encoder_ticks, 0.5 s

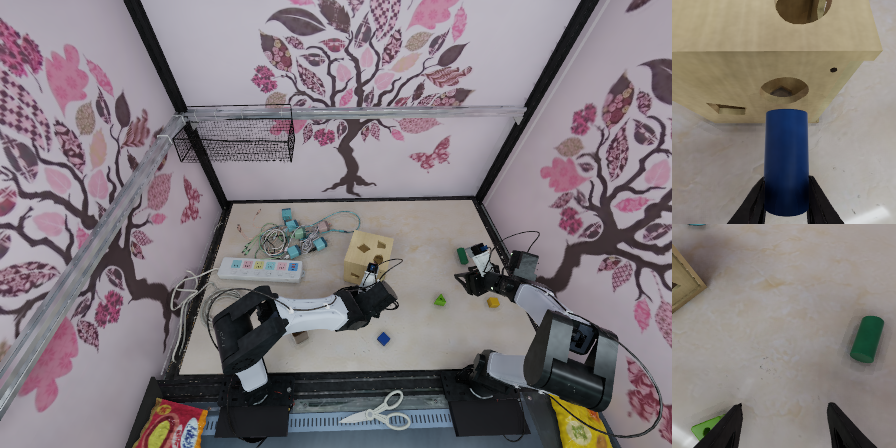R joints -26 73 33 -15 -36 -36, 303 -339 101, 66 33 -67, 41 -91 -5, 61. L joints -64 96 54 -13 -30 -36, 246 -15 94, 66 -22 -72, -32 -95 0, 28. Camera -139 85 884, 65 -1 -76, -2 -100 -1
1758,2881,2425,1872,1643,1633,61,1321,3136,2661,1895,1710,1638,28

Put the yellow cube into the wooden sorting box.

1660,2834,2415,1760,1763,1674,61,1321,3136,2661,1895,1710,1638,0
